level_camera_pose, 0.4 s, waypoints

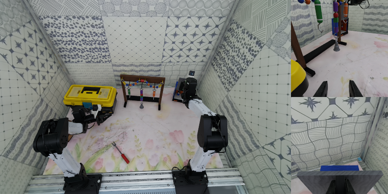R 312 619 663, 24 27 93, 97 0 -25, 12. L -239 737 466, 90 9 42, 43 -1 -90, 31. Camera 876, 1 77 64, 100 -2 0
R578655416524527593597500475012 L440684366590509542543499410031

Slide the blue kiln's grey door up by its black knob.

R578656416524527593597500475026 L440684366590509542543499410032
